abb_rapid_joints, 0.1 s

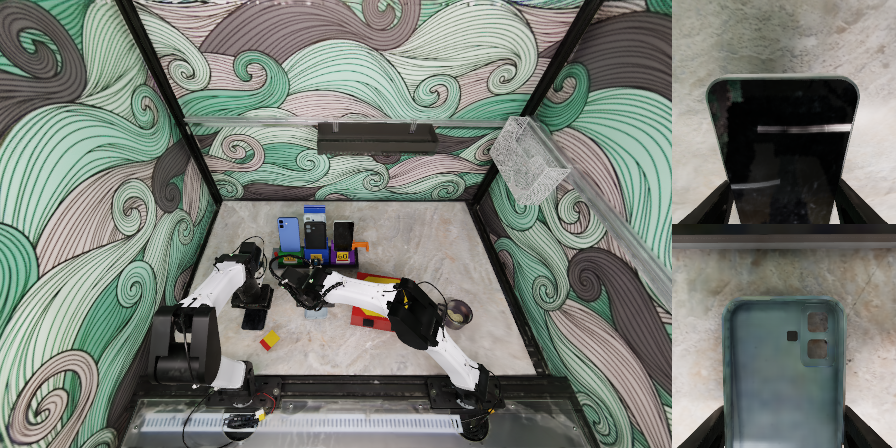R joints 64 135 110 -54 18 61, 269 119 38, 37 3 -93, 2 -100 -2, 74. L joints -1 84 51 -58 -1 0, 227 303 64, -1 1 -100, -2 -100 -1, 71. Camera -120 60 894, 64 0 -77, 0 -100 1
T_ROB_R: MoveAbsJ [63.8,135.0,110.0,-54.2,18.2,60.8], vmax, fine, tool0;
T_ROB_R: g_MoveTo 74.0;
T_ROB_L: MoveAbsJ [-0.6,83.9,50.8,-57.8,-0.7,0.5], vmax, fine, tool0;
T_ROB_L: g_MoveTo 70.7;

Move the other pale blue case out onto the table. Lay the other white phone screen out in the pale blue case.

T_ROB_R: MoveAbsJ [63.4,135.9,107.3,-49.6,20.1,61.0], vmax, fine, tool0;
T_ROB_R: g_MoveTo 33.6;
T_ROB_L: MoveAbsJ [0.0,82.8,51.5,-58.0,-0.2,0.1], vmax, fine, tool0;
T_ROB_L: g_MoveTo 29.7;
